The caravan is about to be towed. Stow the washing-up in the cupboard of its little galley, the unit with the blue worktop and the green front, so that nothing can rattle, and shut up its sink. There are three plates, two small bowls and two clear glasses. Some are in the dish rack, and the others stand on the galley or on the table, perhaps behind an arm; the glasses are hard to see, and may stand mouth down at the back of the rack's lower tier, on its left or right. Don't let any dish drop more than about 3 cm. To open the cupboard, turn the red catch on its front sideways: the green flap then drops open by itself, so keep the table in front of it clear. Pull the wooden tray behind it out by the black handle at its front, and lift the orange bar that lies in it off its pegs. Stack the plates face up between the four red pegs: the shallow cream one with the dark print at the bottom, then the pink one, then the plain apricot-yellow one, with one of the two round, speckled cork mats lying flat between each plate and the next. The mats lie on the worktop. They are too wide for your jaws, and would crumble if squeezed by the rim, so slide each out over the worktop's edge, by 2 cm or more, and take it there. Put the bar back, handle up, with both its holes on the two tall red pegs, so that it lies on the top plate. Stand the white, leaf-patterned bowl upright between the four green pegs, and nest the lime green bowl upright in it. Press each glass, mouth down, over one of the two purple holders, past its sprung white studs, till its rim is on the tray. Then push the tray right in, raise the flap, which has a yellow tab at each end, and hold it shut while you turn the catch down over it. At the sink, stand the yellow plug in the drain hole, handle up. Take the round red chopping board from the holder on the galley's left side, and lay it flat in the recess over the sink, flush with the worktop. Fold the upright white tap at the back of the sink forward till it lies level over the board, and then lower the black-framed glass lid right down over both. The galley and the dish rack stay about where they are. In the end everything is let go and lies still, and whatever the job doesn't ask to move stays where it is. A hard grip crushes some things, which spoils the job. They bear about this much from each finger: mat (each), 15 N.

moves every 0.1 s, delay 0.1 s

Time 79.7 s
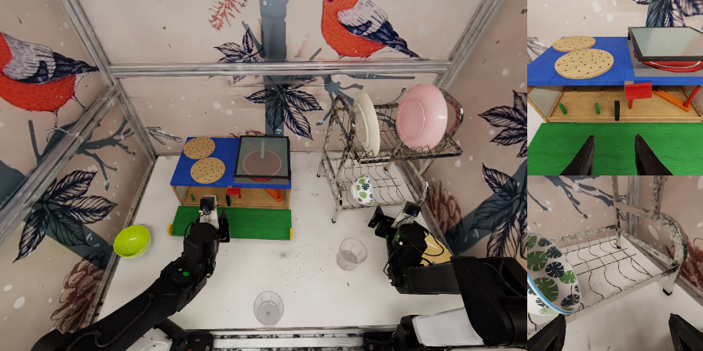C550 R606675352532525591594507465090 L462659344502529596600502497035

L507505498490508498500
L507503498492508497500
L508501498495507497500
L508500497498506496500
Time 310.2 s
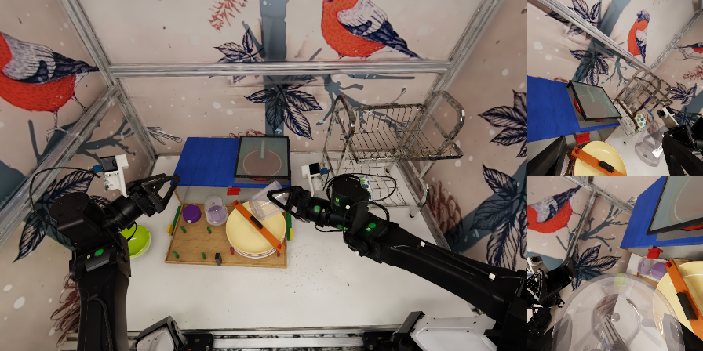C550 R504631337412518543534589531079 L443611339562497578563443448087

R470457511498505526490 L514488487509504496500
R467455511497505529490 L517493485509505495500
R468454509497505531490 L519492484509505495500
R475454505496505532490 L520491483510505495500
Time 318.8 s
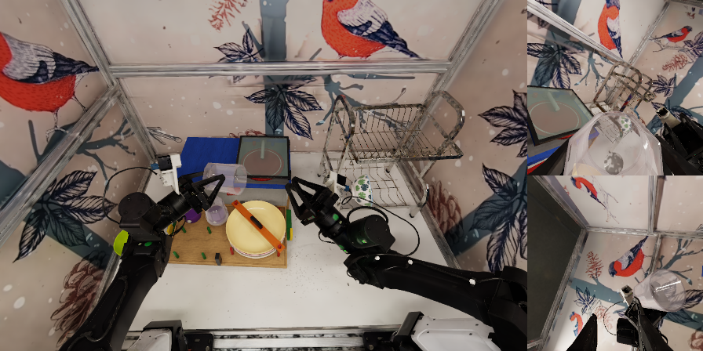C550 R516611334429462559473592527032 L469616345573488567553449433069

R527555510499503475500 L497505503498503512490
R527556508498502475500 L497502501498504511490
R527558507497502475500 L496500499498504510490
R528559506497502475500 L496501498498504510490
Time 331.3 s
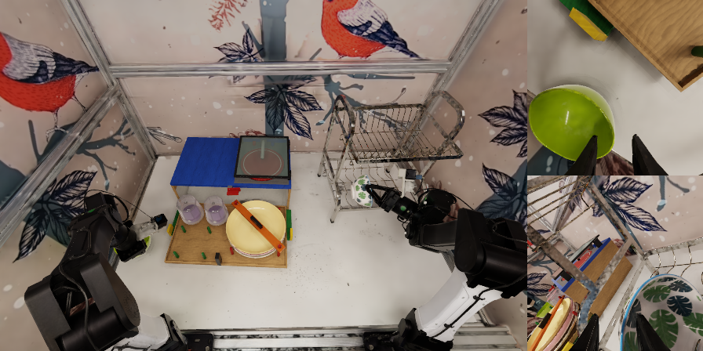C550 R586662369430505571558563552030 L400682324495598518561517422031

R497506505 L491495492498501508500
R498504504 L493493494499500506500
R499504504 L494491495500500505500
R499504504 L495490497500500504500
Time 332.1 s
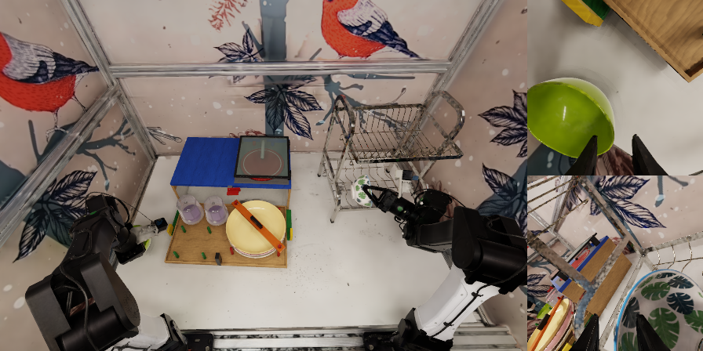C550 R585664370430506571557565551030 L398683323491598516558518421031

R501497502 L498492497
R500498501 L499496498
hold
hold
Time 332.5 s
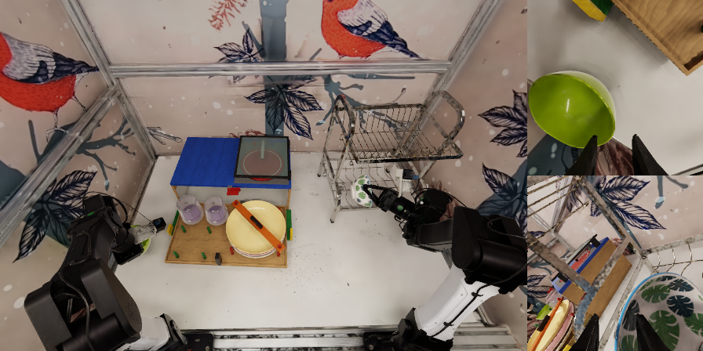C550 R585664371430506571557564551030 L398681322489598517559520422031

hold
L499499502
L499499502
L499499502
L499499502
hold
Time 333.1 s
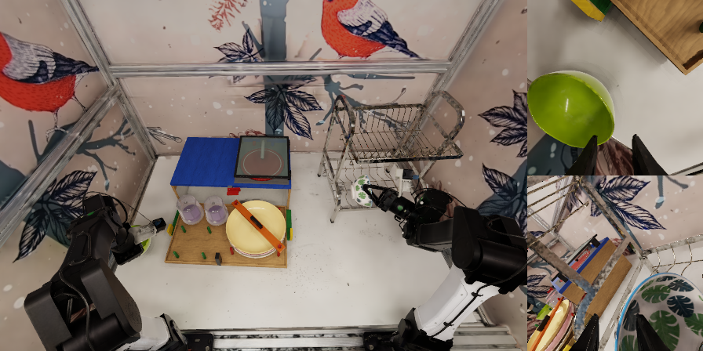C550 R585664371430506571557564551030 L398681322489598516559520422031

hold
hold
hold
R500500500500500500469
R500500500500500500469
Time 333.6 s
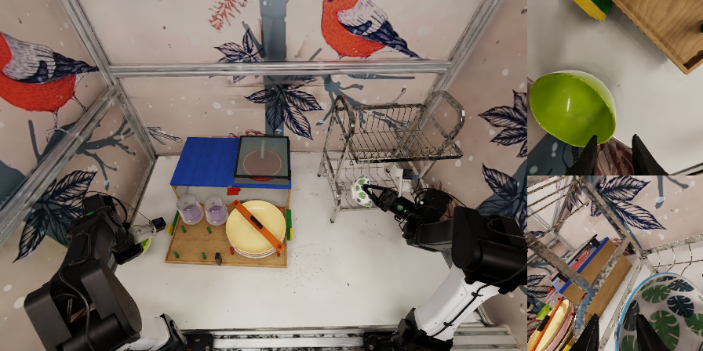C550 R585664371430506571557564551021 L398680322489598517559520422031

R500500500500499500489
R503499501501501499494
R502498501501501499494
R502498500501500499494
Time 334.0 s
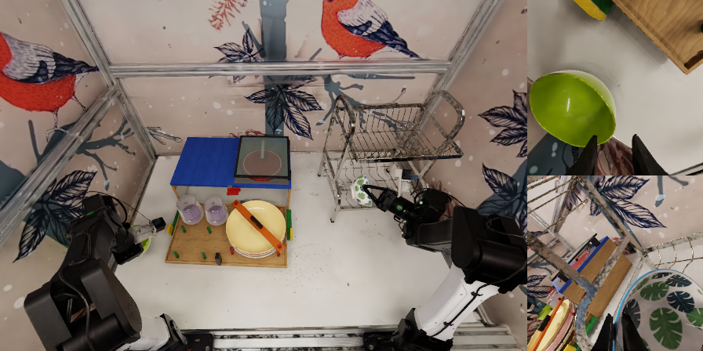C550 R585664371430506571557565550007 L398680322489598517559520422031

R502492502503502499494
R501485503505503499494
R501479504507505499494
R501473504509507499494
R501469501511511498494
R501466497512515497494
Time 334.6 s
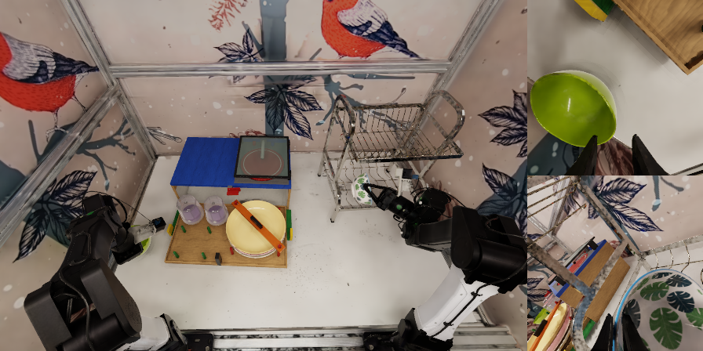C550 R586663372433505574559564549007 L398680322489598517559520422031

R500466493513517496494
R501466492513518496494
R503467493513520495494
R505467493514521494494
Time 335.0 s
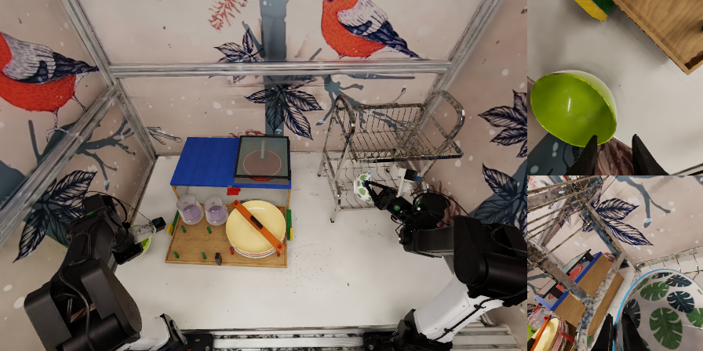C550 R585658371445503583568560542007 L398680322489598517559520422031

R505470495512516495494
R506475497511510496494
R506479498509506497494
R503482496508503498494
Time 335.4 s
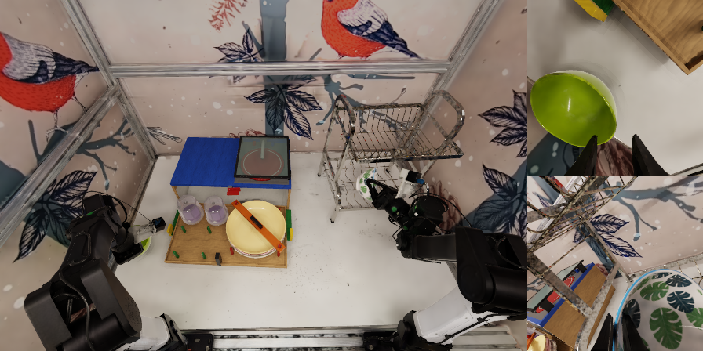C550 R586655370457501590575556535007 L398680322489598517559520422031

R501482495508502498494
R500482495508501498494
R499482495508501498494
R499484497507500498494
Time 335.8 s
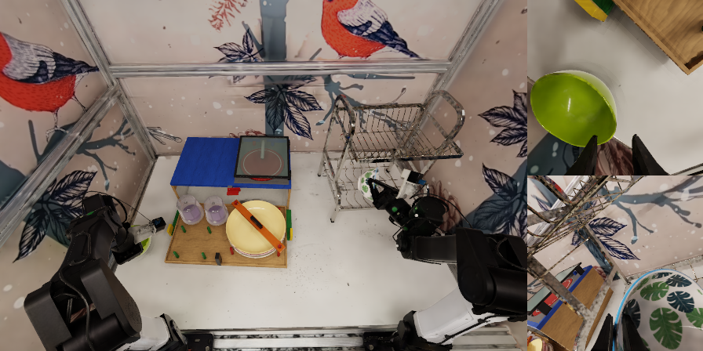C550 R586654370459500591576555535007 L398680322489598517559520422031

R499490498504500499494
R499497499
hold
R499503500
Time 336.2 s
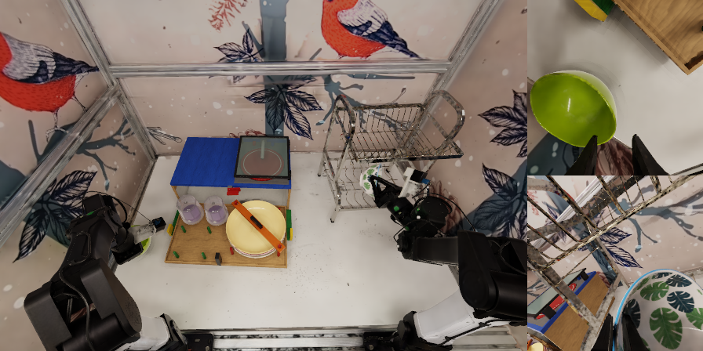C550 R586650369459495591577551537007 L398680322489598517559520422031

R499502500
R499502500
R499502500
R499502500
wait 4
L499507499
L498514498499501500500
L497519499
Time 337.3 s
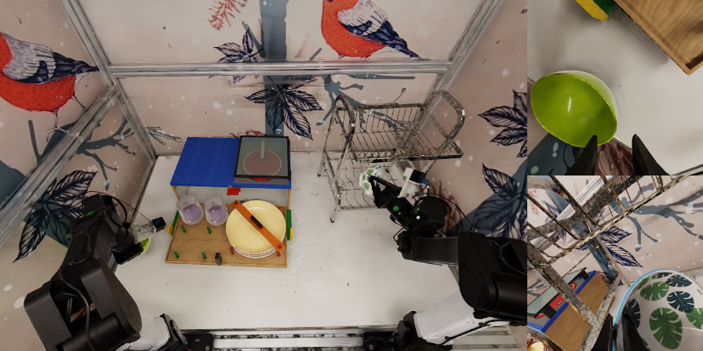C550 R586650369459496591577552537007 L397681322489598517559521422031

L499520499
L499517501
L499511501
L499510500
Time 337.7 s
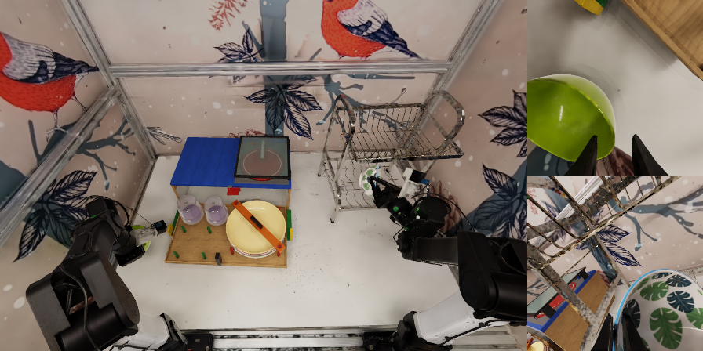C550 R586651369459496591577552537007 L397686322489598516558519421031

L500510500
L500512499
L500513499
L500512499
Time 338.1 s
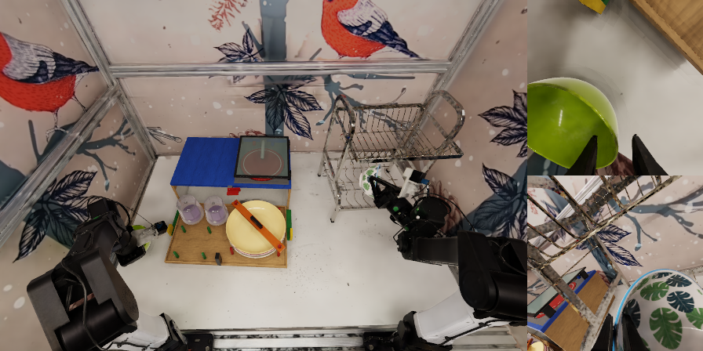C550 R586651369459496591577552537007 L396688323489598517558520421031

L501508498
L501506497
L502504497
L502504497
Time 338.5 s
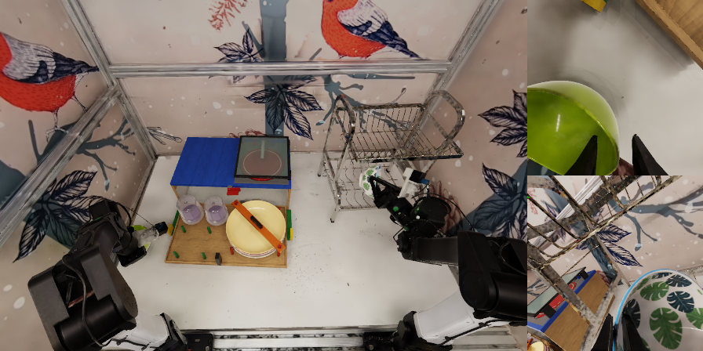C550 R586651369459496591577552537007 L396690324489598517558520421031

L502504496
L502504496
L502503497
L501501498
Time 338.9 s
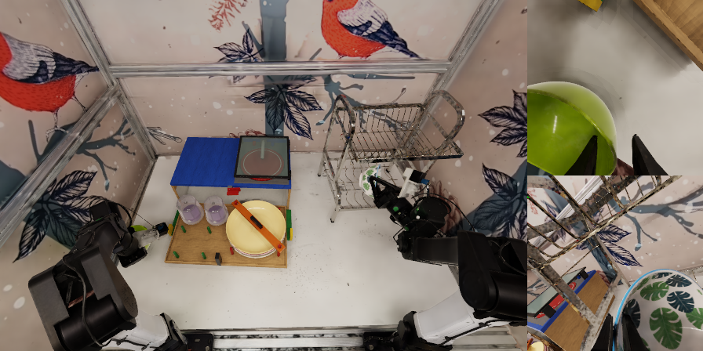C550 R586651369459496591577552537007 L396691323489598517558520421031

hold
hold
R501497490500502500494 L500500499500500500469
R501493481499505500494 L500500500500500500469
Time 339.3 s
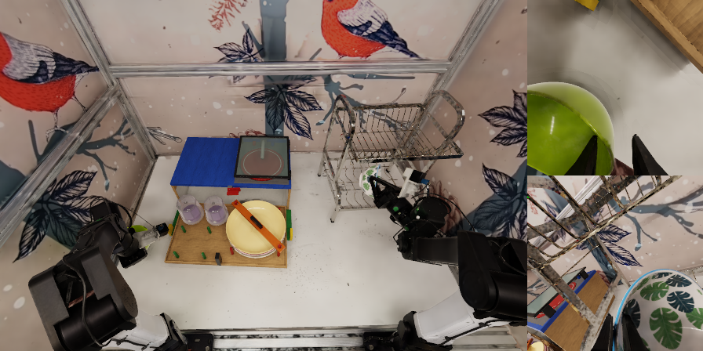C550 R586651369459496591577552537007 L396691323489598516558519421021

R501490472498507499494 L500500500500500500489
R502489471497508498494
R503496473495507497494
R504505475491506496494
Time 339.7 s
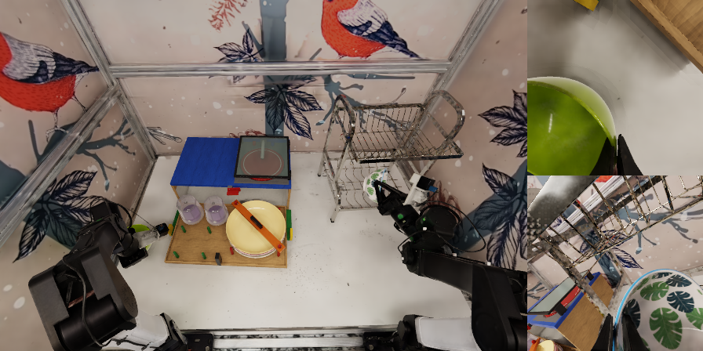C550 R585644359464494593579551534007 L396691323489598516558520421004

R503514478488503495494
R503517479487501494494
R503519480487500493494
R502521479486499493494
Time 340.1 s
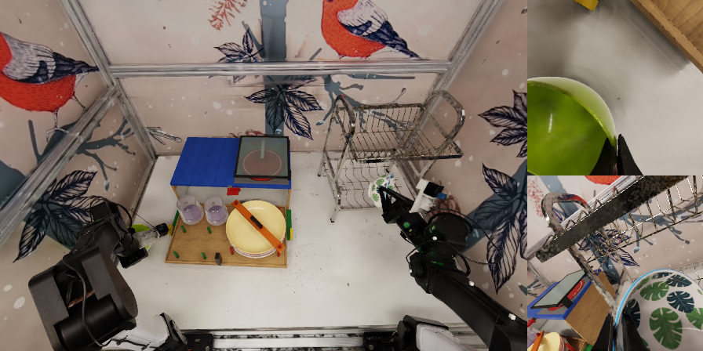C550 R585641351467499594583548530007 L396691323489598516558520421004

R501521479486498493494
R500520478486498493494
R498518478486497493494 L500485500
R495515477487496493494 L500470499
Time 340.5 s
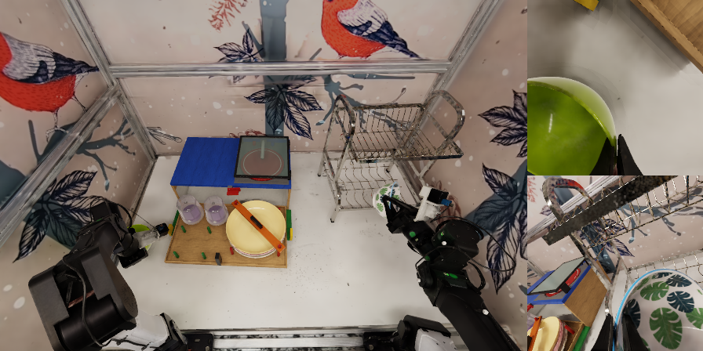C550 R586643342467510594586544525007 L396691323489598516558519421004

R496511485490496496494 L500470500
R484505487493491495494 L498461504
R472499487495487495494 L497457505
R471494488498487495494 L497460505
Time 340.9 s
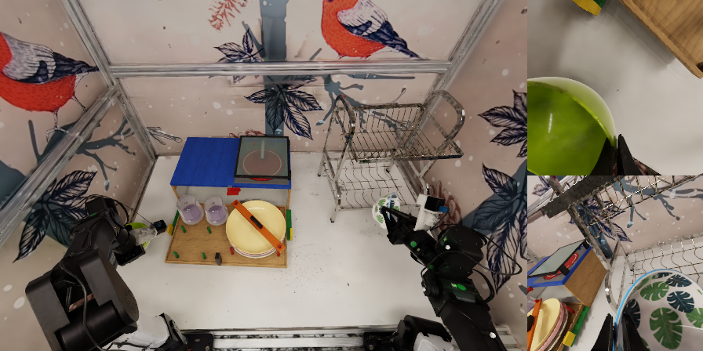C550 R583647337465519592587542525007 L397684322491599514558517420004

R464486491500485494494 L497461507
R463483495500485494494 L499464507
R461481498500484494494 L499465508
R462480501499485493494 L498467509
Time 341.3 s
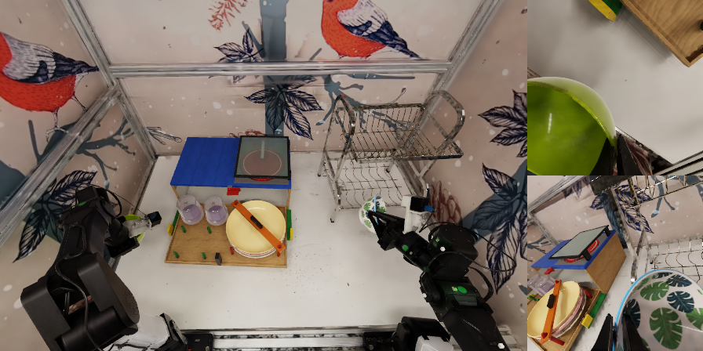C550 R571644333451521585584538539007 L395674324490598515558518421004

R463480503499486492494 L498471508
R463482504498487492494 L499475507
R462483505499487491494 L500479507
R462484505499487491494 L500481507
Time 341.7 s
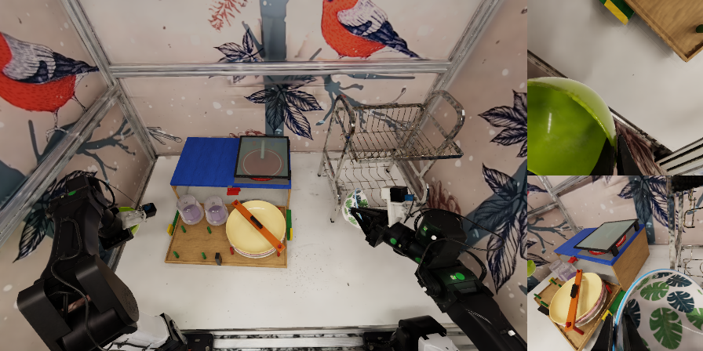C550 R556638332437526573577533554007 L394666326489598516558519421004

R462483506500487490494 L500481508
R461485506500488490494 L499483507
R460487505501488490494 L499485507
R458488504501487490494 L500487506
